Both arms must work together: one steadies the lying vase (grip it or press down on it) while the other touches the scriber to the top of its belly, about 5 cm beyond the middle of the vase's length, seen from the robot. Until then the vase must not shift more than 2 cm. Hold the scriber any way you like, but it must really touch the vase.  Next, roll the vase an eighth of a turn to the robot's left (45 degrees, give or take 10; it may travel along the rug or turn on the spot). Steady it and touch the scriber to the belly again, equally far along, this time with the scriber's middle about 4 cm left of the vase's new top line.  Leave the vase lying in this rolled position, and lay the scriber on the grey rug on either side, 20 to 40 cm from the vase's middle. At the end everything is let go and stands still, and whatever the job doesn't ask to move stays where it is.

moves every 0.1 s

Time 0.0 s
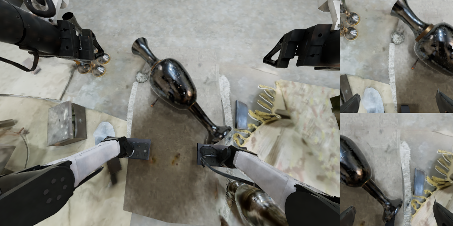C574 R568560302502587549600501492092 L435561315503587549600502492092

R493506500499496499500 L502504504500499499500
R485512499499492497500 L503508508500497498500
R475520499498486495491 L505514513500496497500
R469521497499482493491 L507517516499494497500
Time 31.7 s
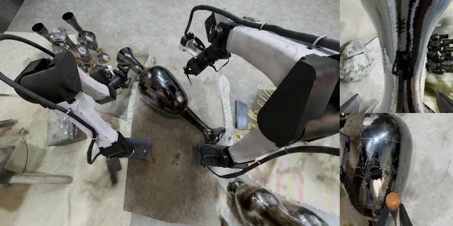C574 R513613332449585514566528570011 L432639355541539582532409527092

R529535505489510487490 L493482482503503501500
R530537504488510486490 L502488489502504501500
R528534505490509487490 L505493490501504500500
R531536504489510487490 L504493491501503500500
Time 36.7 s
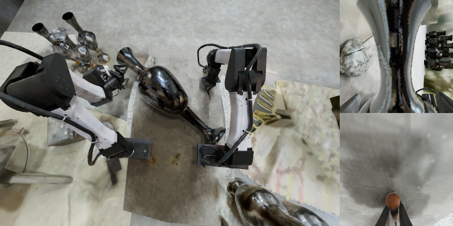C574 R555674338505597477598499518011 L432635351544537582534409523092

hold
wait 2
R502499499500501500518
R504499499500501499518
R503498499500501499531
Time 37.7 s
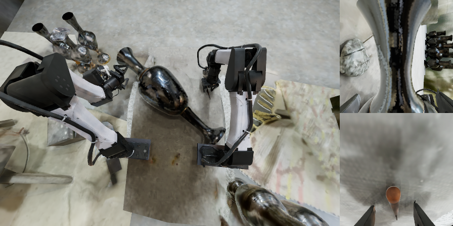C574 R555673335505596472598500518044 L432635351544537582534409523092

R501447512504501500500
R501435522508500500500
R500429531512500500500
R500444531513500500500
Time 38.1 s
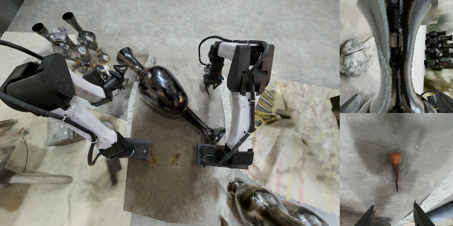C574 R555661334505595468598500518044 L432635351544537582534409523092

R501461525511501500500
R500475518509501500500
R500479515507500500500
R500480515507500500500
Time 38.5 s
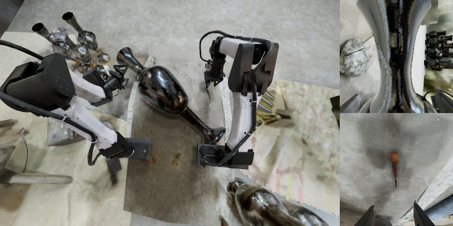C574 R555657336505595470598500518044 L432635351544537582534409523092

R500480516508500500500
R500481514507500500500
R500484512506500500500
R500491508504500500500
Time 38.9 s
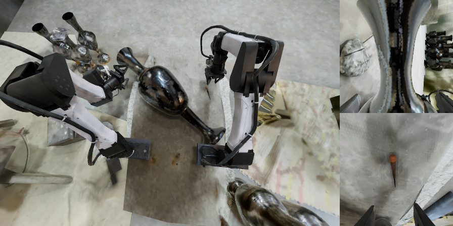C574 R555653340505597476598499518044 L432635351544537582534409523092

R500498503
R500502499
R500502499
R500502499
R500502499
R500502499
R500502499
R500502499
R500502499
R500502499
R498500489500498503540
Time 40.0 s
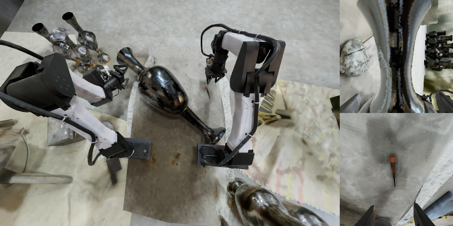C574 R555652340505597477598499518055 L431635351544537582534409524092

R495498479500495507540
R492493465500492511526
R490487460502490515509
R490486464502490515500
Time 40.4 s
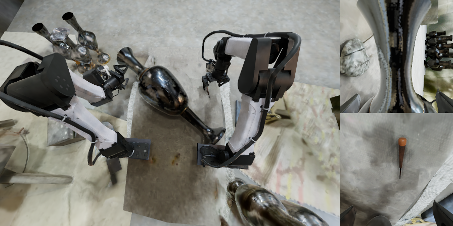C574 R554651330499598478597506524091 L431635351544537582534409524092

R488487463502489516500
R486491460502488518500
R486492461501489517500
R485491461501488517500
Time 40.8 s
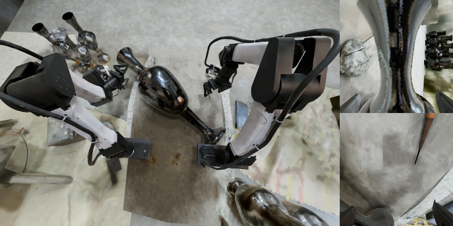C574 R552648318487597479592519534091 L431635351544537582534409524092

R484491460502488518500
R485492461502489517500
R485492461503489518500
R484491460503488519500
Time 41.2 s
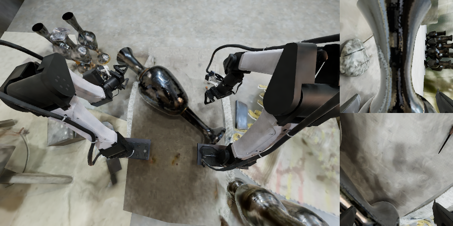C574 R549645306475595479585532543091 L431635351544537582534409524092

R484492461502488518500
R484492462503488518500
R483492459504488519500
R484492461504489517500
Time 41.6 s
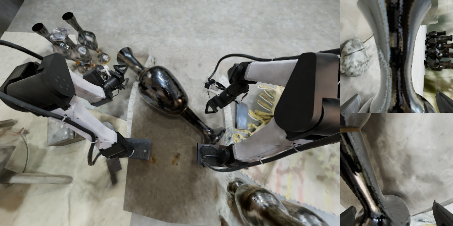C574 R546642293464590477574543552091 L431635351544537582534409524092

R484491463504489518500
R484492465504489517500
R485493466503490516500
R486494471502492514500
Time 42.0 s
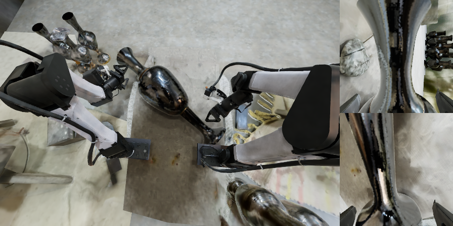C574 R544640284455586477564549560091 L431635351544537582534409524092

R486501479501495511500
R486506486501497508500
R486509489500498506500
R487508490499499505500
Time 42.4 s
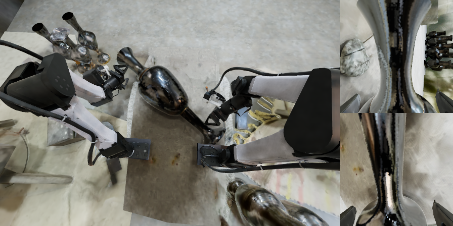C574 R542641281451584478558550564091 L431635351544537582534409524092

R488506489498500504500
R488507488497500504500
R488507489496500504500
R487508489496500504500
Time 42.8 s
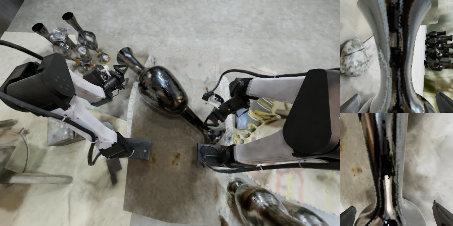C574 R541642281451585479557549565091 L431635351544537582534409524092

R487510488496501504500
R488508486494501504500
R489506486494501504500
R490504488494501504500
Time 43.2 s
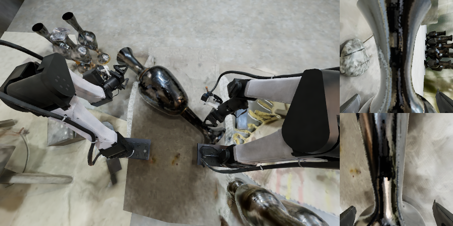C574 R540644280451585479557549566091 L431635351544537582534409524092

R491504488494501504500
R491504488495501504500
R491504489495501504500
R493503491496501503500
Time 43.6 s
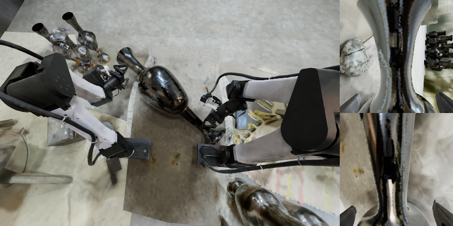C574 R538644279450583477557552564091 L431635351544537582534409524092

R496501495497501502500
R498501498
hold
hold
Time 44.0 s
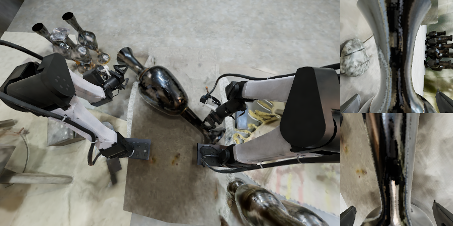C574 R537645278448582475556554562091 L431635351544537582534409524092

hold
hold
R497505498
R494510498
R491513496
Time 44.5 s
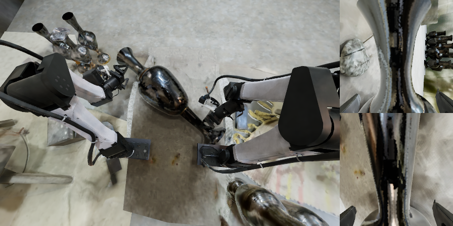C574 R536647277449582476556553563091 L431635351544537582534409524092

R491513495
R492512495
R492511495
R493509496
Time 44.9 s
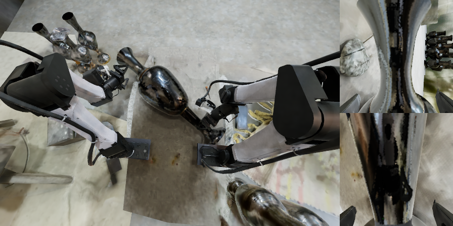C574 R533651276449582476556553563091 L431635351544537582534409524092

R494508496
R496506497
R497504498
R498502499
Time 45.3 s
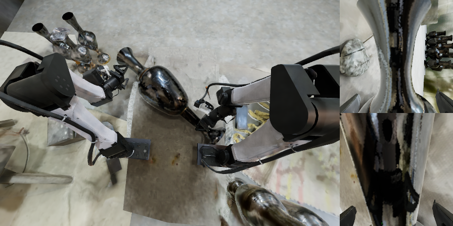C574 R532654275449582475556554563091 L431635351544537582534409524092

hold
R499500500500500500460
R500500500500500500460
R500500500501500500464
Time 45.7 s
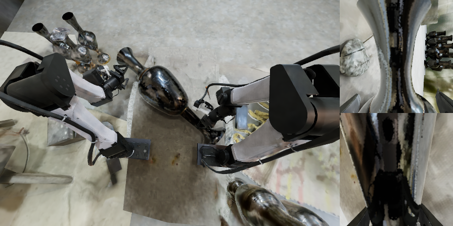C574 R532654275449582475556554562055 L431635351544537582534409524092

R500500500501500500478
R500500500500500500479
R500500500500500500479
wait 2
R501500502
R502500503
R503500505501498500490
R505500507
R506501510501497500490
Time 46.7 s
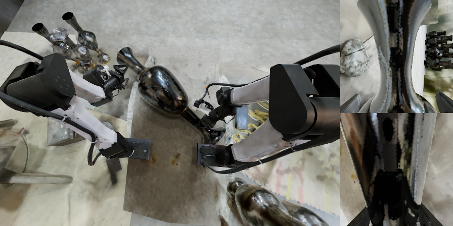C574 R532654275449582475556555562055 L431635351544537582534409524092

R506501511501496500490
R506501511502496500490
R506501512503496500490
R506501511504496499490
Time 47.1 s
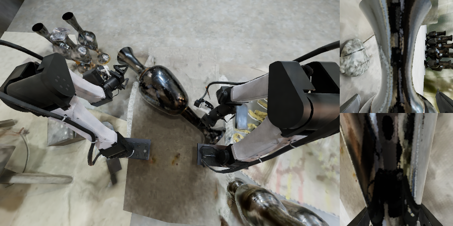C574 R532654275448581472555557561055 L431635351544537582534409524092

R506501511504496499490
R505501510504496499490
R505501511504496499490
R505501511504496499490
R506501511504496499490
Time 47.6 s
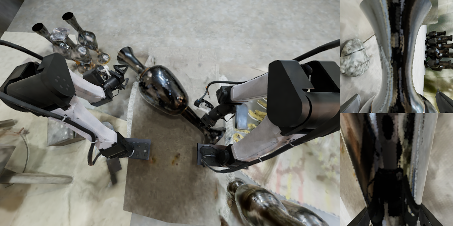C574 R532654275448581471555557561055 L431635351544537582534409524092

R505501509504497499490
R504501509505497499490
R504500508505497499490
R504500508505497499490
R504500508505497499490
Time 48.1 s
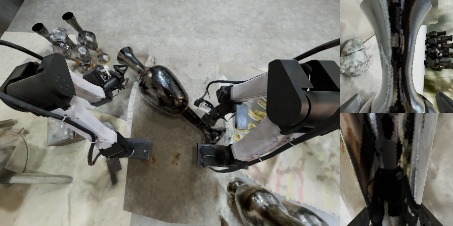C574 R533653276448580471554557561055 L431635351544537582534409524092

R503500507505497499490
R502500506504498500490
R501500506504498500490
R501500506504498500490
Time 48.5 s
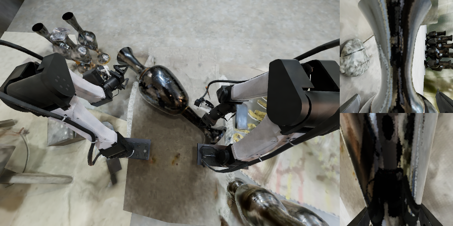C574 R533653276448581471554557562055 L431635351544537582534409524092

R501500505503498500490
R501500505503498500490
R501500504503498500490
R500500504503499500490
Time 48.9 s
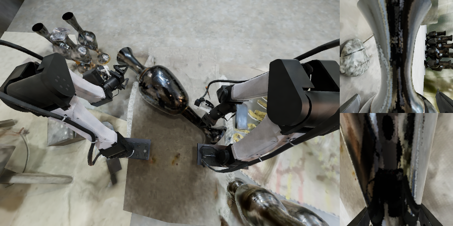C574 R533653276449581471554557562055 L431635351544537582534409524092

R500500504
R500500503
R500500503
R500500503
R500500503
R500500503
R500499503
R500499503
R500500503
R500500503
R501499504502498499490
R502500505503498499490
R503500507504498498490
R504500507505497497490
R504500507505497497490
R504500507504498498490
R502500505503498499490
R500500503502498500490
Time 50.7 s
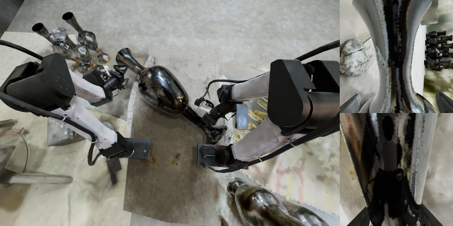C574 R534654277450582472554555564055 L431635351544537582534409524092

R500500503501498500537
R500500503501499500537
R499499497497503499524
R495498483489509500500
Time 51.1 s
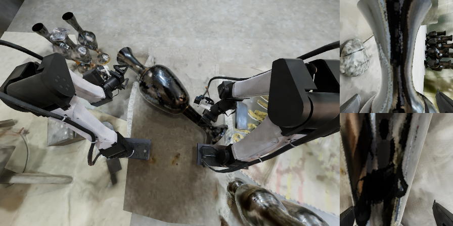C574 R535654283453586478546545577091 L431635351544537582534409524092

R495498480486511500500
R495498479486511500500
R495498481487511500500
R495499483488511500500
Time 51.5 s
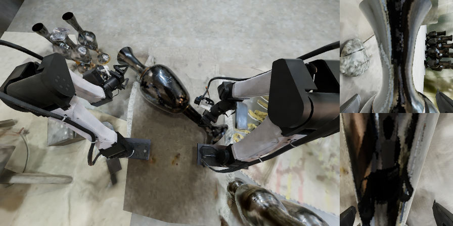C574 R535654281453585476548547574091 L431635351544537582534409524092

R497497488491509500500
R499494495493508500500
R502491500496506500500
R503488505498505500500
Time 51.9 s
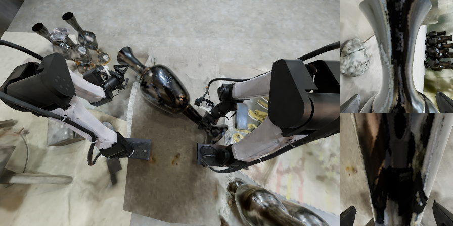C574 R535653277452583471550553569091 L431635351544537582534409524092

R506484511500504500500
R508482516502503500500
R511479518503503500500
R513476519503502499500
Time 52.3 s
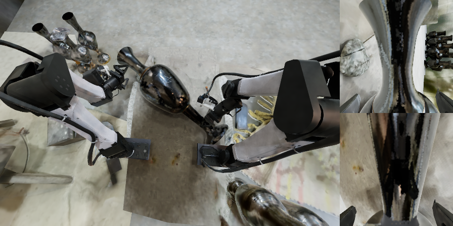C574 R537646279450582471551555566091 L431635351544537582534409524092

R516471520503501499500
R519467523504501499500
R516478519504500498500
R510490514504500497500
